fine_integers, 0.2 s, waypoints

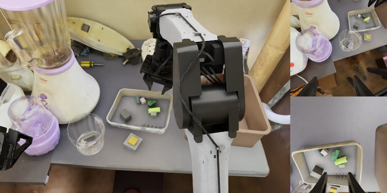R 429 -67 85, 2 12 -99, -33 -94 -11, 35. L 205 228 215, 59 -25 -77, -36 -93 2, 59. Camera -57 -20 665, 62 -2 -78, -3 -100 0
42875,-6725,8542,-29825,5033,23,3515,20489,22772,21481,27735,-5085,10020,5893

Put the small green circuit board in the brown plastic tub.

43037,-5937,6849,-29758,5197,-23,3418,20488,22773,21453,27735,-5085,10019,5910
